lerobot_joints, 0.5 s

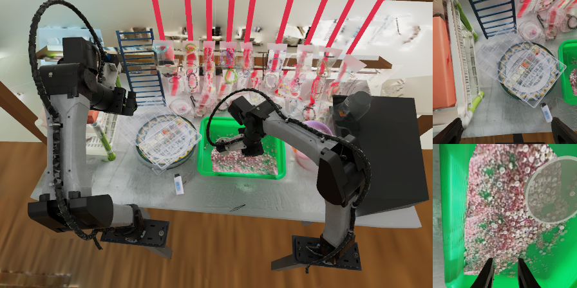R joints 44 116 95 -65 1 -63, 296 -31 79, 6 4 -100, 96 28 7, 27. L joints 12 78 99 -83 5 12, 283 356 302, 46 0 -89, -2 -100 -2, 93. Camera -125 49 871, 48 3 -87, 10 -99 2
{"right_j1.pos": 43.7, "right_j2.pos": 116.5, "right_j3.pos": 95.5, "right_j4.pos": -64.6, "right_j5.pos": 0.9, "right_j6.pos": -62.9, "right_grip.pos": 29, "left_j1.pos": 12.0, "left_j2.pos": 78.4, "left_j3.pos": 98.8, "left_j4.pos": -83.4, "left_j5.pos": 5.3, "left_j6.pos": 12.4, "left_grip.pos": 100}

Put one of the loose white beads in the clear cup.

{"right_j1.pos": 44.3, "right_j2.pos": 119.9, "right_j3.pos": 94.6, "right_j4.pos": -64.4, "right_j5.pos": 0.2, "right_j6.pos": -72.6, "right_grip.pos": 29, "left_j1.pos": 12.0, "left_j2.pos": 78.4, "left_j3.pos": 98.8, "left_j4.pos": -83.4, "left_j5.pos": 5.3, "left_j6.pos": 12.4, "left_grip.pos": 100}
